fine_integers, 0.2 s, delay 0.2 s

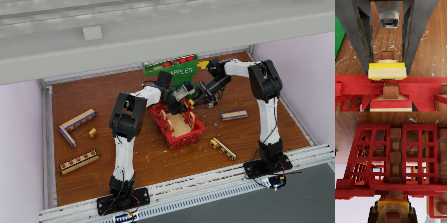R 335 -81 122, -16 85 -50, -98 -19 0, 30. L 323 -33 114, 12 -70 -71, -98 -17 1, 32. Camera -598 311 1164, 65 -19 -74, -27 -96 1
33514,-8123,12208,-17555,14465,10156,3030,32337,-3281,11377,19317,-16134,7933,3206

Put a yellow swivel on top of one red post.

33385,-8070,12069,-17527,14512,10232,0,32371,-3284,11380,19319,-16134,7925,0
